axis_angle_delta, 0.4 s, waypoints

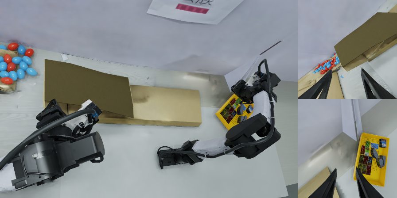R 278 -612 160, 39 -36 -85, -68 -74 1, 42. L 163 190 281, 80 -7 -59, -49 -64 -59, 65. Camera -2 204 917, 27 -39 -88, -12 -92 38

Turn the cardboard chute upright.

right position: -0.6 -6.4 -6.3; rotation: -0.02 -0.08 -1.00 10.4; gripper: 3.1
left position: -1.4 -4.1 -1.9; rotation: 0.58 -0.60 -0.56 16.5; gripper: 6.0
